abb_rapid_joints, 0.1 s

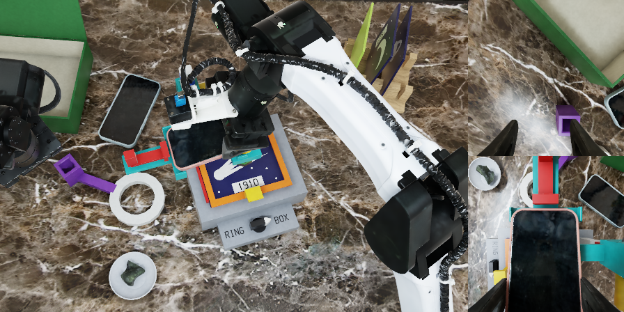R joints 36 125 124 -80 -21 -70, 337 4 167, -9 38 -92, 96 29 2, 74. L joints -5 88 61 -48 -16 -45, 319 319 102, 27 24 -93, 67 -75 0, 55. Camera -3 7 850, 40 -3 -92, 0 -100 4
T_ROB_R: MoveAbsJ [35.6,125.0,124.1,-80.1,-20.6,-70.1], vmax, fine, tool0;
T_ROB_R: g_MoveTo 73.8;
T_ROB_L: MoveAbsJ [-5.2,88.3,60.8,-48.0,-15.9,-45.5], vmax, fine, tool0;
T_ROB_L: g_MoveTo 55.1;

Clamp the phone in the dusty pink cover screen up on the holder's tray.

T_ROB_R: MoveAbsJ [36.0,124.8,124.2,-79.8,-19.5,-69.8], vmax, fine, tool0;
T_ROB_R: g_MoveTo 33.2;
T_ROB_L: g_MoveTo 54.8;
